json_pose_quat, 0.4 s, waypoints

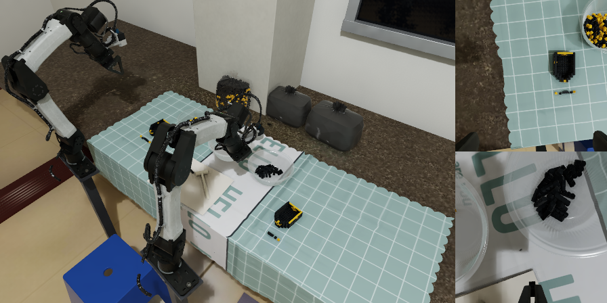R 408 -216 128, 44 2 -90, -18 -98 -11, 4. L 274 356 310, 46 -1 -89, 2 -100 2, 94. Camera -197 -759 921, 51 52 -69, 71 -70 0
{"right": {"position": [0.408, -0.216, 0.128], "rotation": [0.033, -0.969, 0.103, -0.224], "gripper": 0.004}, "left": {"position": [0.274, 0.356, 0.310], "rotation": [0.009, 0.972, 0.010, 0.235], "gripper": 0.094}}

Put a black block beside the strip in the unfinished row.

{"right": {"position": [0.390, -0.299, 0.128], "rotation": [0.065, -0.864, 0.447, -0.224], "gripper": 0.000}}
